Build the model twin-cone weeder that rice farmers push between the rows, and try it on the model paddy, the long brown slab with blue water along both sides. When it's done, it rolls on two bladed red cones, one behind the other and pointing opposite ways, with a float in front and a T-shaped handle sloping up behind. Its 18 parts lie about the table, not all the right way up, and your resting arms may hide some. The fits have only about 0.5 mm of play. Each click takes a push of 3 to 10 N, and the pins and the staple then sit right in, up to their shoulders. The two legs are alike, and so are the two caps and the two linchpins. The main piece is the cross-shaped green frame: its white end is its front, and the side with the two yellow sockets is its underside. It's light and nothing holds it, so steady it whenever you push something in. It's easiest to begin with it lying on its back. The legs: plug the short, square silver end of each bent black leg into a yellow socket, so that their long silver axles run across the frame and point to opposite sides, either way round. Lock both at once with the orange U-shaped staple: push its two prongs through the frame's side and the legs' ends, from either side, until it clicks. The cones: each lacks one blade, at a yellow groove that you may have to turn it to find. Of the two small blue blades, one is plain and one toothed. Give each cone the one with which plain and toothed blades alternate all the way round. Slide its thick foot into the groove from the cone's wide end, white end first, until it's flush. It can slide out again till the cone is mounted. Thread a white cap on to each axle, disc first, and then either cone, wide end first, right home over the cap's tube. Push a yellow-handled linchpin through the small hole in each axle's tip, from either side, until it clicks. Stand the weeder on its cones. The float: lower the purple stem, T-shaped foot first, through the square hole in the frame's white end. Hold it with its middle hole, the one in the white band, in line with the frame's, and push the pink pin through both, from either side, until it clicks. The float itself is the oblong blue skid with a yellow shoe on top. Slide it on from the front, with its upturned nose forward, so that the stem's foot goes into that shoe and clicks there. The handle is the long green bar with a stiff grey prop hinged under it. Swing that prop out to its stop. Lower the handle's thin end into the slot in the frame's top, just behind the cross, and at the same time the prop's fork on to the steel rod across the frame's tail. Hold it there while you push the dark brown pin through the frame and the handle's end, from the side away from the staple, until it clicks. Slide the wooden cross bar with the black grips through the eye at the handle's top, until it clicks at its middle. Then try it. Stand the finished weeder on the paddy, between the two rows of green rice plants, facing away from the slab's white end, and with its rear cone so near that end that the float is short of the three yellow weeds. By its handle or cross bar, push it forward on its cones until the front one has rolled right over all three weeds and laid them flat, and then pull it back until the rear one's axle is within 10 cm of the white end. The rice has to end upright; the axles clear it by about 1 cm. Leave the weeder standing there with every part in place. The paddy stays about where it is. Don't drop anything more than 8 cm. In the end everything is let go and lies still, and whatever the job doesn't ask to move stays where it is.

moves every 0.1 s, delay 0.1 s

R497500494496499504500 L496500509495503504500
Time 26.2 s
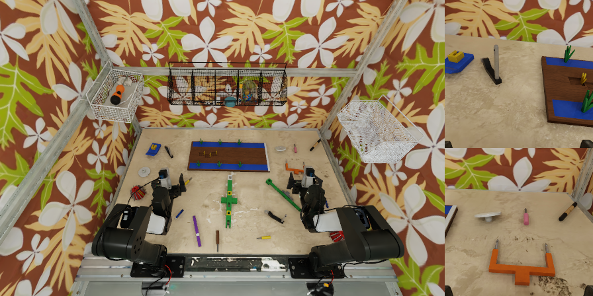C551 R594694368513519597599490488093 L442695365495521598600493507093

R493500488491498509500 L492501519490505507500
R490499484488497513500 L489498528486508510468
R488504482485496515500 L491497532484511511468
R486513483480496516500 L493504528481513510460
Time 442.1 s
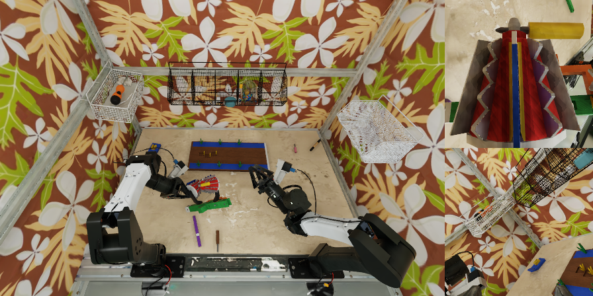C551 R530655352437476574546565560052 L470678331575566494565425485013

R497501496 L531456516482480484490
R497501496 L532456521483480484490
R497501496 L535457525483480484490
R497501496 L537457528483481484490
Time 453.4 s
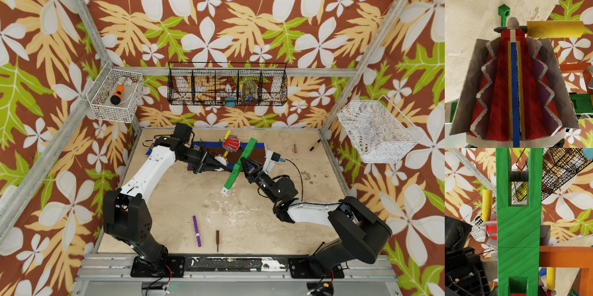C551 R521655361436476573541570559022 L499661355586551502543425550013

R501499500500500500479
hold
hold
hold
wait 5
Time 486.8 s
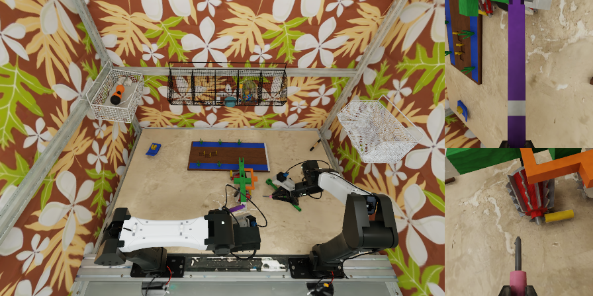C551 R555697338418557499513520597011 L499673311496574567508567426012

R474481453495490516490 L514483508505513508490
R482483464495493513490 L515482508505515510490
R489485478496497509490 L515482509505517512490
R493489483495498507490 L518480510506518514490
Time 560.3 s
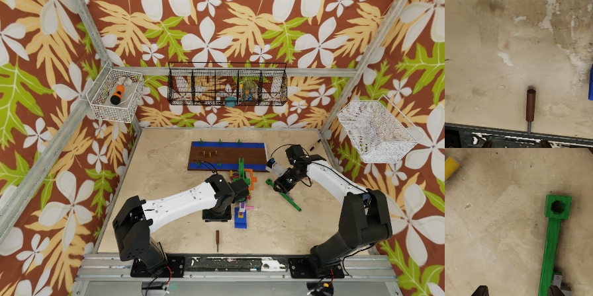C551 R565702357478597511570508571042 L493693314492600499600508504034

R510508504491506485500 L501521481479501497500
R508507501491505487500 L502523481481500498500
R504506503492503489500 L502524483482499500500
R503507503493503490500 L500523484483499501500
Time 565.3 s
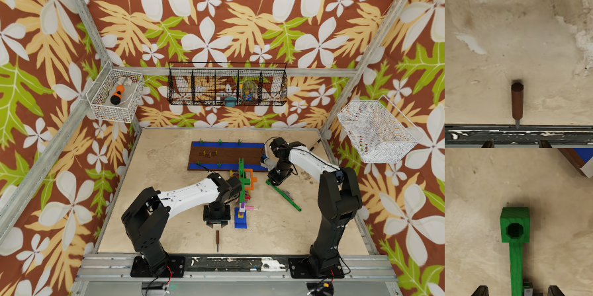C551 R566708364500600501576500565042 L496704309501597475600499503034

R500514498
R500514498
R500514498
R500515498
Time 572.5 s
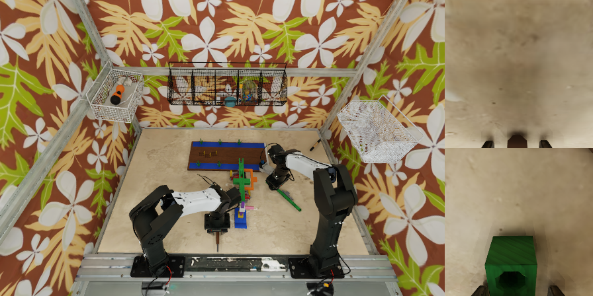C551 R566720364500600501576500565042 L496719307502597475600499505034

hold
R500500500500500500460 L500500499500500500466
R500500500500500500460 L500500498500501500466
R500500500500500500480 L500500499500501500487
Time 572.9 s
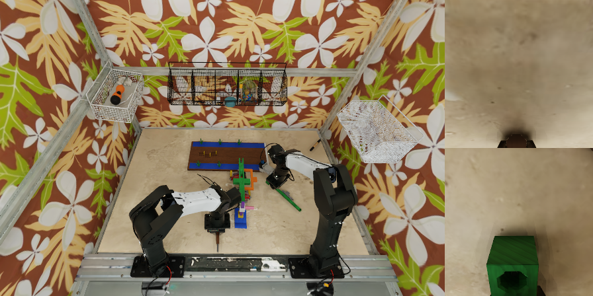C551 R566720364499600501576500565011 L497719306502597475600499505012

R500500500500500500490 L500500499500500500488
R500488500500500500490 L499491500500500500488
R501475499500500500490 L499481500500500500488
R504466494502497500490 L498472502500499500490
R508460486503495501490 L499464505501497500490
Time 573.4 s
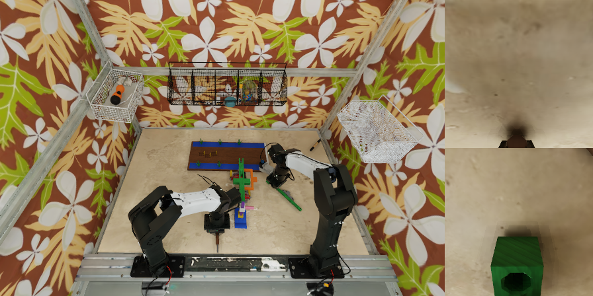C551 R566716364499600501576500566012 L496715306502597475600499505012

R513462472506489502490 L498472513501491500490
R516467461507484502490 L493483519500485501490
R515478465505485502490 L491493518500485502490
R510481472507482502490 L491495522500482502490
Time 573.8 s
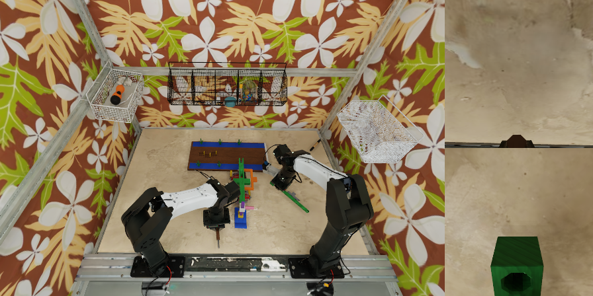C551 R570709353498600504569498572012 L495711310505597476599499515012

R505482475508480503490 L494496525501481501490
R503480471510477504490 L493496531501477500490
R500476472511475505490 L493497534502475500490
R497476474511475505490 L495498535502475500490
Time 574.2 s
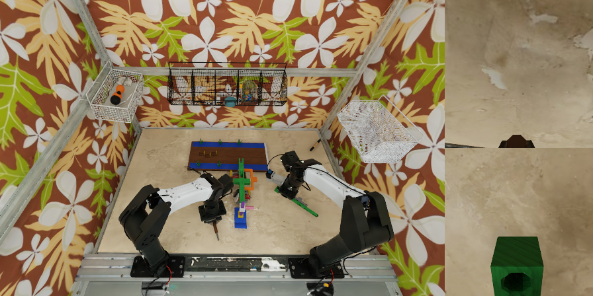C551 R573704344495599510555494583012 L492710317508597477594500535012

R495478475511474505490 L496498535502475500490
R493481475511474504490 L496499536501475499490
R492482475510474504490 L495501536501475499490
R490481476510474503490 L495501536501475499490
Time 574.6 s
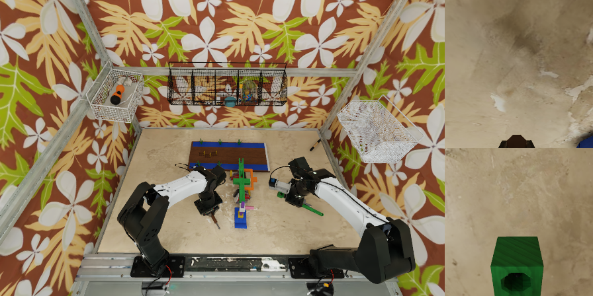C551 R573699338489597520536486592012 L489710326513597481582500558012

R488481475510474503490 L496501536501475499490
R486482474510473503490 L496500537501475499490
R486483475510474503490 L495501537501474499490
R485484476510474503490 L495501537501474499490
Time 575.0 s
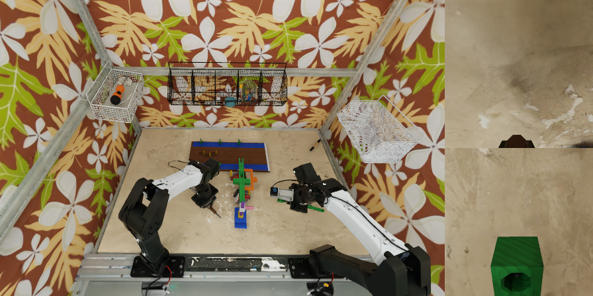C551 R570693332482594527515475596012 L486710335518597486565499576012

R484484477509474502490 L494501537500474499490
R482483478510474502490 L494501537500474499490
R480483478510475502490 L494501538500474499490
R480483480511475503490 L493501537500474498490
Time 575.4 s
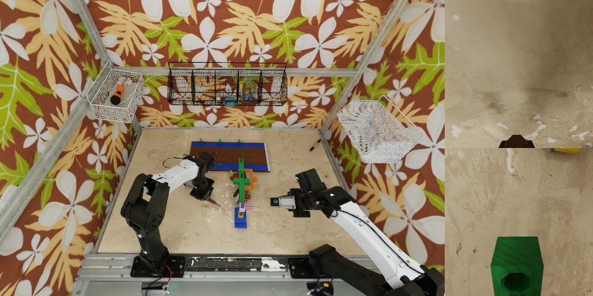C551 R565688326474591532493466594012 L484711344521597490544499590012

R480483481511476503490 L493501537500474498490
R479484483511477502490 L492501537500474498490
R477484485511476502490 L493501538500474498490
R476482487512477502490 L493502537500474498490
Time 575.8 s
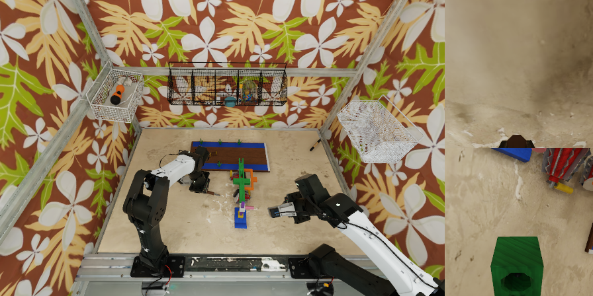C551 R559684322465588533473457586012 L481711353524597496520499598012

R476480491514478503490 L492503536500473498490
R473476494516478504490 L495512528500481498490
R471473498518478505490 L497520520501488499490
R469471501519479505490 L499518513501494499490
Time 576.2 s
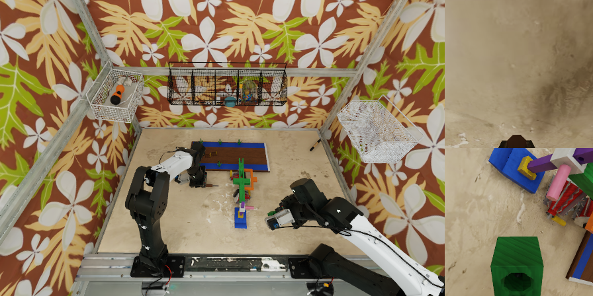C551 R552682317458585531455450575012 L479713361525597501500499600012

R467468504520480506490 L499513509501496499490
R464466508520480506490 L498508506
R464467511520481506490 L498507505
R472471511517486506490 L497507503
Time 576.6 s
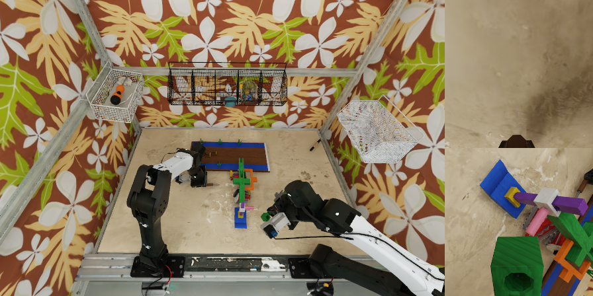C551 R543677317449579533443440557012 L480714362526596503498498600012

R475474512515489506490 L497507503
R477477513513491505490 L497507502
R477474512512492506490 L497507502
R478474511511493506490 L497507502
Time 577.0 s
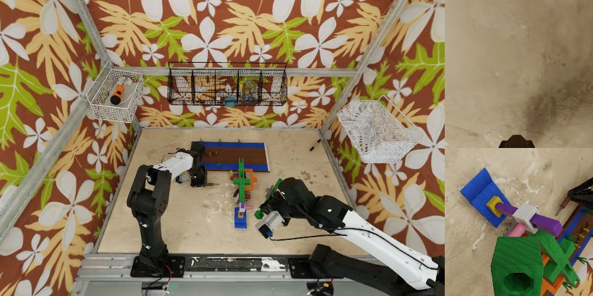C551 R537676319446578532438437548012 L480714362526596503498497600012

R482476510511494506490 L497507502
R484477508510495506490 L497507502
R485478508510495506490 L497506502
R485478508509495506490 L497504501
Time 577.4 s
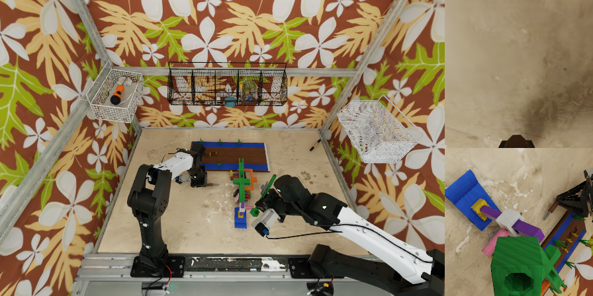C551 R533674321444576533437435543012 L479716362526597502497498600012

R485478508509495506490
R486478507508496506490
R489479505508496506490
R491480503507497506490
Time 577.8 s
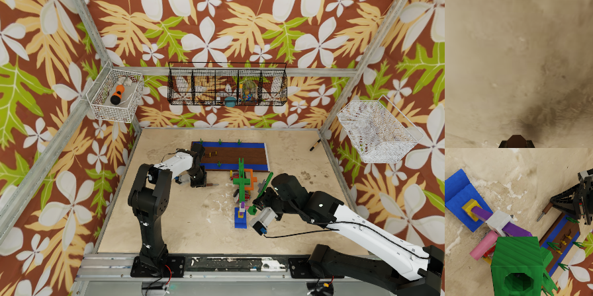C551 R531674322443575533437434540012 L479716363526597502497499600012

R492480503507497505490
R493481502506497505490
R493481503506498505490
R494482503506498505490
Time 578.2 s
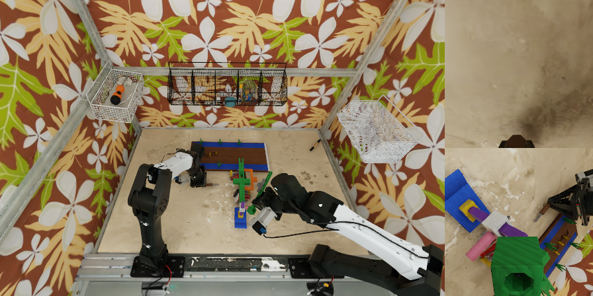C551 R531673322443575533436434539012 L479716363526597502496499600012

R494482502506498505490
R494482502506498505490
R494482503506498505490
R494482503506498505490
R494482503506498505490
R494482503506498505490
R494482503506498505490
R494482503506498505490
R495483503505498505490
R497487501504499504490
R498491500502499503490
